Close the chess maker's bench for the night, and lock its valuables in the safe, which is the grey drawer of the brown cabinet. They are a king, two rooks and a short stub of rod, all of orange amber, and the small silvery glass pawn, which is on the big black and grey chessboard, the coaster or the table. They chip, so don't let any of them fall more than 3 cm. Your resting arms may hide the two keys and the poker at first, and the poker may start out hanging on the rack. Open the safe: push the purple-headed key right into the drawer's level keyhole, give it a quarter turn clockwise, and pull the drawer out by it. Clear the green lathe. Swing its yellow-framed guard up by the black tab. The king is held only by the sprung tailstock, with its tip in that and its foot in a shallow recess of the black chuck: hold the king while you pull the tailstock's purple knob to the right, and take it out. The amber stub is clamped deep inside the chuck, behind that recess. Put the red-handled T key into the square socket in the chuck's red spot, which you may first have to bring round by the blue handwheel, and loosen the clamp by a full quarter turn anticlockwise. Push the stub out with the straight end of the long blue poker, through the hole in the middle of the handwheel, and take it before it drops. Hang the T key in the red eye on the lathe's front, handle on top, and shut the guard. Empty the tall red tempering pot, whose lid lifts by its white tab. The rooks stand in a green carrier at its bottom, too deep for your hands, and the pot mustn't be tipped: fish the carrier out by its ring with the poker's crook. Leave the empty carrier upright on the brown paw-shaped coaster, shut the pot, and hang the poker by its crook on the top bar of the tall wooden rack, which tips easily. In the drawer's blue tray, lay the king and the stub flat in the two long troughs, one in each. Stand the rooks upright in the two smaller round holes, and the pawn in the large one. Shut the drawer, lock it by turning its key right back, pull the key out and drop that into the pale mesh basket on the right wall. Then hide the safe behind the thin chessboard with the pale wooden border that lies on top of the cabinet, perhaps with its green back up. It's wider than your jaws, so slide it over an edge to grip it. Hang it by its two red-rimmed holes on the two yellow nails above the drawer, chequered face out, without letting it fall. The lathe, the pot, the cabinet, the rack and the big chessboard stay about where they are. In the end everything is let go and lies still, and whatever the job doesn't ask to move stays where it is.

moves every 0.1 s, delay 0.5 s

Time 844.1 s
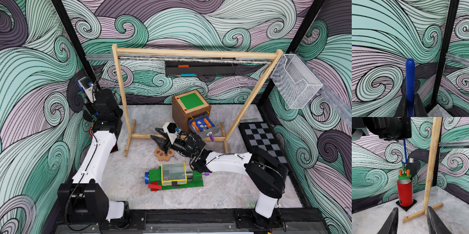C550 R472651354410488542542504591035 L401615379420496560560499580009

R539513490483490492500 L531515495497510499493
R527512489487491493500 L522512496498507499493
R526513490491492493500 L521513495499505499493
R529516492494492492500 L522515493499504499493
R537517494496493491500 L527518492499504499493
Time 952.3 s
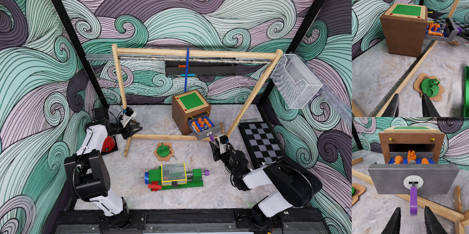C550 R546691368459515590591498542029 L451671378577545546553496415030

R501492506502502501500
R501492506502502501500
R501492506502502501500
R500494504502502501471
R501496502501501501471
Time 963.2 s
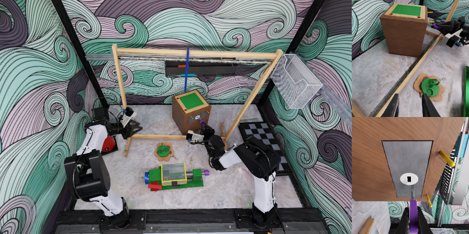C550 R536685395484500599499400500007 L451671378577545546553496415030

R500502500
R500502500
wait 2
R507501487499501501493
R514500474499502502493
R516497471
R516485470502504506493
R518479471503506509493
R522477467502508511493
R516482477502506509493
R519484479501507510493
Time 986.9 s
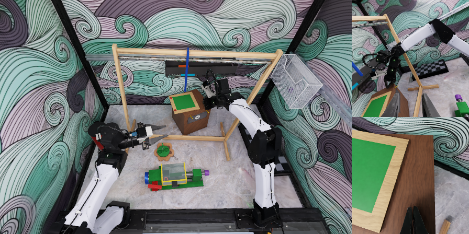C550 R538672419463571560587503550000 L488630341597495525524547415030

R495433515513501518500
R490433523512501519500
R486432525511503523500
R483441525508504526500
R481454521506506528526
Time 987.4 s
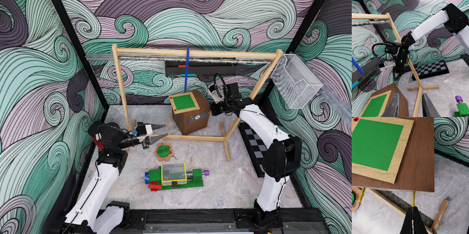C550 R544665403461570559586506550000 L487630343596495527526545415030

R480458518507509529526
R480463513510511529518
R479464507513513529500
R478457501517515529500
R481446502522518529500
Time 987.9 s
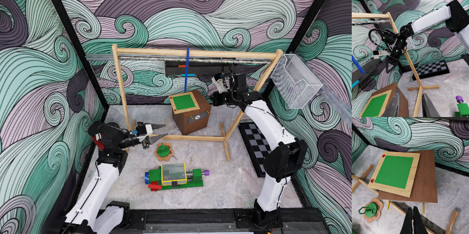C550 R540649407449558563585523548004 L487630343596495527527545415030

R485443503524521530500
R488446504524523530500
R489449503523524530500
R491449502523524531500
R493448501523524531500
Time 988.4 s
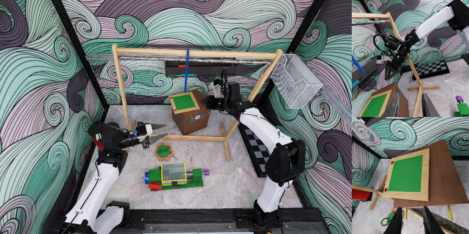C550 R531655404443549566581549533025 L487630343596495527527545415030

R495447499523525532500
R497447498523525533500
R498449496522525534500
R499454495520525534500
R499462496518526534500
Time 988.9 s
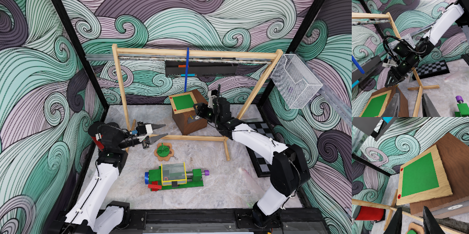C550 R522658399450532580574565520025 L487630343596495527526545415030

R497475496515525533500
R497484496513525533500
R496491497511524533500
R495495499510524534500
R493498503508522534500
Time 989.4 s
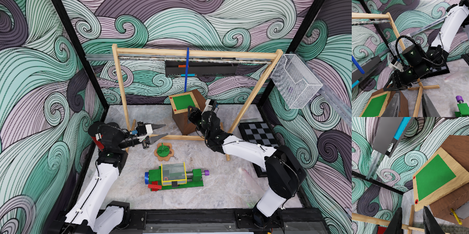C550 R514655394464511593558581513025 L487630343596495527526545415030

R492497507507520534500
R494495508507517531500
R496495508506514527500
R496496507505512523500
R496495507505510521500
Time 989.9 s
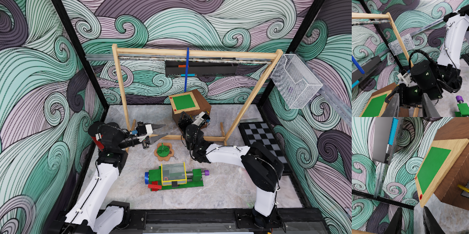C550 R506663391485501599539592505025 L487630343596495527526545415030

R496495506505508518500
R497496506504507515500
R498496505504506512500
R497495505504506511500
R496494504504505510500
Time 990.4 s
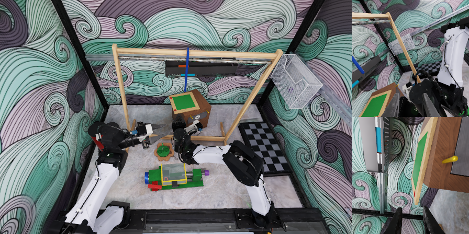C550 R501670393499500600517599500025 L487630343596495527526545415030

R496495504504505510500
R496495504504505510500
R498493505504505509500
R499490504504504508500
R500488503504504507500
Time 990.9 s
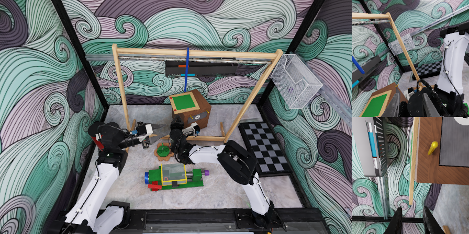C550 R499673394504501600508600499025 L487630343596495527526545415030

R500487503505504507500
R500486503505504506500
R500485503505504506500
R500487502505503506500
R501491501504502504500
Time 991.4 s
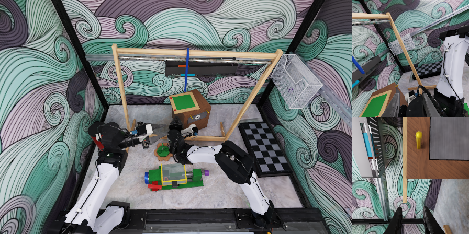C550 R498676394505502600504600497025 L487630343596495527526545415030

R501496501502501503500
hold
hold
hold
hold
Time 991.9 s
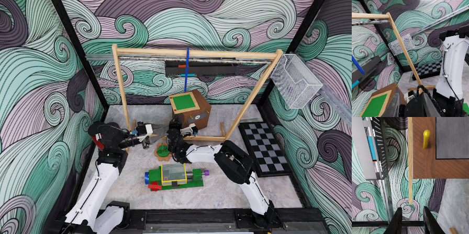C550 R498673395508500600500600500025 L487630343596495527526545415030

hold
hold
R501500507
R502500514
R502501513
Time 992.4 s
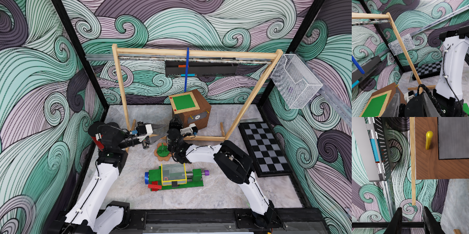C550 R498672395509498600498600502025 L487630343596495527526545415030

R503503515
R504504516
R502504516
R502504512499498498500
R501505510499498498500
R501505510499498498500
R501504512
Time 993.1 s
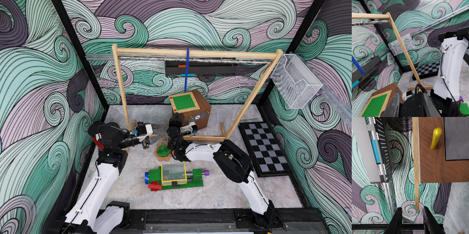C550 R498671398510497599496600503026 L488630343596495527526545415030

R502502513
R502502512
R501503508499498497500
R500504506498498497500
R500505504498498497500
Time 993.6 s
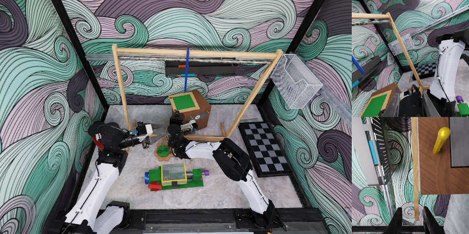C550 R498671402510497599496600503026 L488630343596495527526545415030

R500505504498499497500
R500504504
R501504504
R501504503499499498474
R501503502499499498474
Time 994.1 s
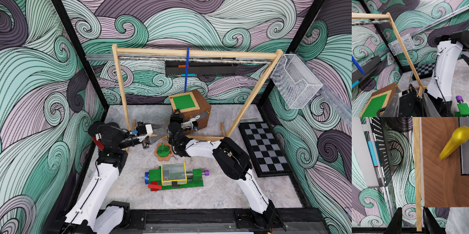C550 R499671404509497600496600503026 L488630343596495527526545415030

R500502501500499499491
R500500500500500500495
R500499499501500501495
R500499499501500501495
hold
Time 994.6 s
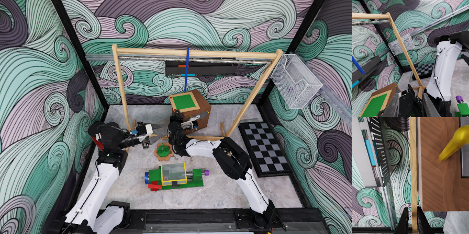C550 R499672405509498600498600502008 L488630343596495527526545415030

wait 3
R500488499
R501477499
R505465500498497498495
R508453500496495497495
R512448499495492495495 L505512507500502500500
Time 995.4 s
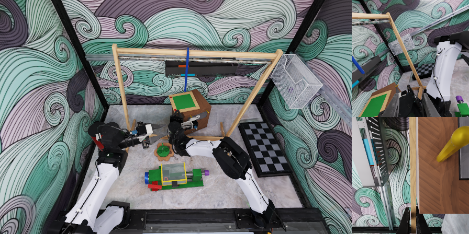C550 R499672405508498600499600502006 L488630343596495527526545415030

R517449498494490495495 L510524514500504501500
R518457496492489494495 L514534520499505501500
R519473491489488493495 L515541522499506501500
R519484486487487492495 L515540520501506501500
R519489482487487493495 L514537519503506501500
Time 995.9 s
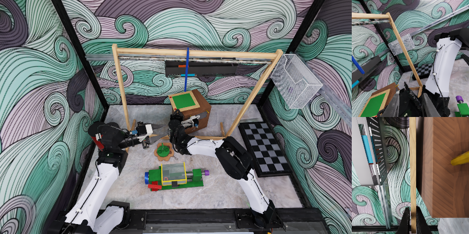C550 R499669405505502600503600498006 L488630343596495527526545415030

R519487479487487496495 L514536517504507501515
R520483478487487499495 L515536517505507501515
R520481478488487500495 L515536517505507501508
R519479477488487502495 L516532517505507501500
R518480477487487503495 L518528518506507500500
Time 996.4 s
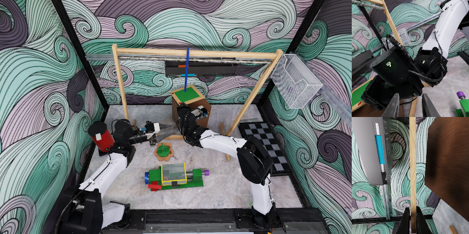C550 R507658404491515598513598487006 L494645353598497519519541411030

R516482476487487504495 L518527518506507500500
R517478473486485506495 L526521513505506500500
R517473470485484509495 L533514508505504500500
R517466463484483512495 L526505503504502499500
R516460458484483515495 L513502504503499499500
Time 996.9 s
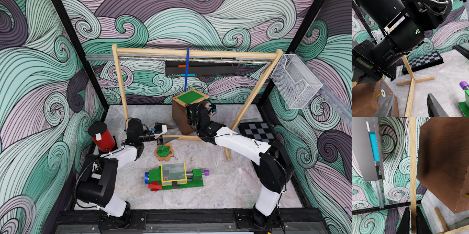C550 R513655399478529593518595475006 L500659360599500512511540409044

R513458452484484516495 L501503505502497500500
R512460448484486516495 L497504507501497500500
R508467455487489513495 L498505506
R510471455487490513495 L498505505
R514472454485491513495 L498504505
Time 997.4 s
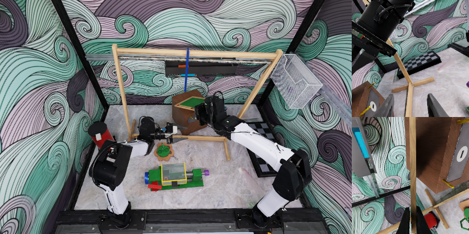C550 R521652391460546580518589458006 L511665363600500502502544410044

R513473461488493512495 L498503504
R517471460487494512495 L498502502
R520474458484494513495 L499501501
R525481460479496513495
R530486465477498512495
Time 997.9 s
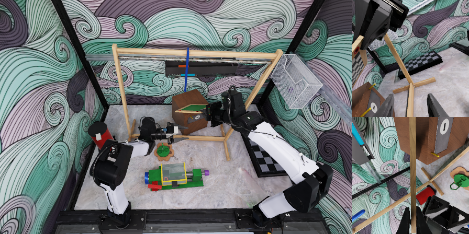C550 R526644377443553563512581443006 L512666363600499503503545411044

R529496467476499512495
R526503469476498512495
R515503473481498510495
R506507476487495508495
R499510480491493506495
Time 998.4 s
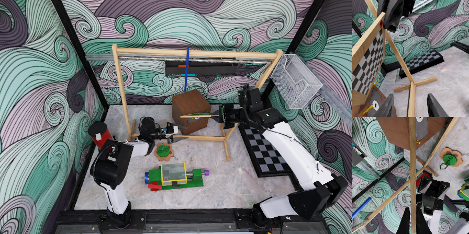C550 R535640368434557549505569427006 L511666364600499504504545411044

R499514483493492505495
R500513485494494504495
R500510487496494504495
R499507488497495504495
R499505489497495504495
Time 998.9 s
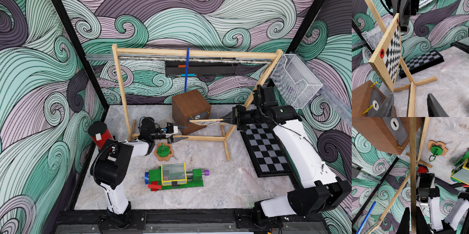C550 R545643362429560537497551414006 L511666364600499504504545411044

R500505490497496503495
R500505490497496503495
R499505489497496503495
R499503490497497503495
R498500490498497503495
